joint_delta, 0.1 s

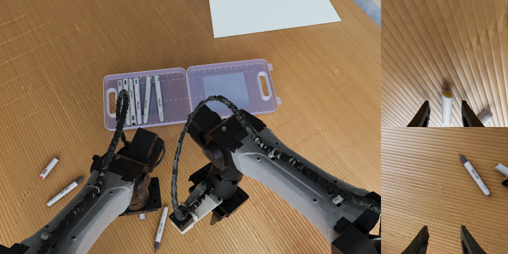R joints 33 100 71 -71 -25 -96, 191 -22 84, -36 28 -89, 78 62 -12, 41. L joints -26 94 52 -48 -1 -29, 236 118 16, 1 2 -100, 5 -100 -2, 41. Camera 76 22 798, 39 -4 -92, -10 -99 0

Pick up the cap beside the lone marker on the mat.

R500500500500500500501 L496506488502513496501
